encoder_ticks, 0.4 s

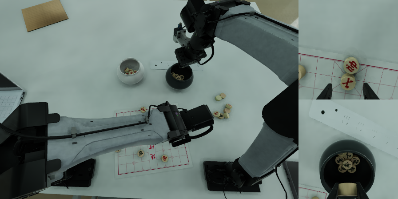R joints 23 117 104 -64 0 -1, 411 -136 130, 20 9 -98, 40 -92 0, 25. L joints -71 116 84 -40 0 0, 144 -113 47, 10 -27 -96, -95 -33 0, 45. Camera 58 -3 561, 40 1 -92, 2 -100 -1
2310,3380,3233,1315,2048,2038,25,1240,3373,2999,1588,2044,2043,45

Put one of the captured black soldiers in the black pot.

2310,3380,3232,1315,2048,2038,14,1241,3372,3002,1581,2052,2045,46
